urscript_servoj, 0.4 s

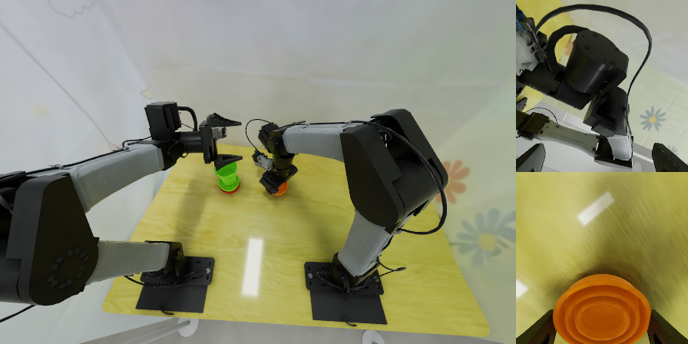R joints 31 105 67 -49 -1 -18, 282 -55 25, 4 5 -100, 76 -65 0, 77. L joints 0 79 43 8 83 -90, 287 63 238, 11 -99 -6, 46 0 89, 92. Camera -45 -15 575, 57 5 -82, 5 -100 -3
servoj([0.5485, 1.8389, 1.1726, -0.8541, -0.0210, -0.3168]) # right
rq_move(42) # right
servoj([-0.0026, 1.3755, 0.7574, 0.1327, 1.4410, -1.5657]) # left
rq_move(1) # left

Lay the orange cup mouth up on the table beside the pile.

rq_move(1) # right
rq_move(0) # left
